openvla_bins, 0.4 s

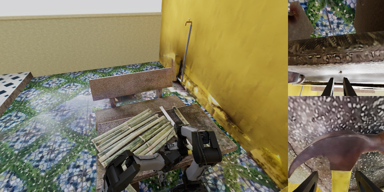R 255 399 939, 11 82 56, 0 -56 83, 64. L 94 435 882, -9 36 93, -99 9 -13, 18. Camera 901, 0 -81 -59

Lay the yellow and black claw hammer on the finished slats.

128 128 128 128 128 128 176 128 128 128 128 129 127 51
